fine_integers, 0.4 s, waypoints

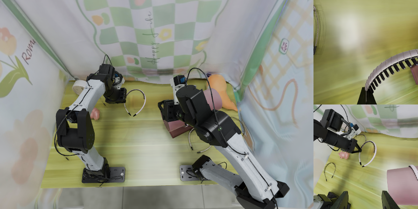R 201 -65 344, 60 50 -62, 31 -86 -40, 47. L 347 139 111, 12 -32 -94, -10 -95 31, 3. Camera -111 -38 954, 46 1 -89, -2 -100 -2
20132,-6459,34394,-24405,-1990,-9696,4714,34675,13901,11066,28110,-1155,1990,275

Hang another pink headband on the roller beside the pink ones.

20177,-6509,35091,-24377,-1622,-9817,4821,31757,9238,20920,23034,-7572,6470,0
